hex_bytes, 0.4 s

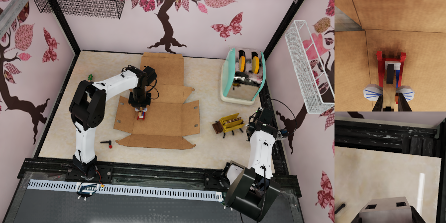R 429 829 309, 48 87 8, 16 0 -99, 46. L -116 860 513, -2 100 -2, 100 2 -5, 18. Camera 915, 2 87 50, 100 -2 0

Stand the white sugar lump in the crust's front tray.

7FB8017FF8007F57F9891800800800800800800D7F
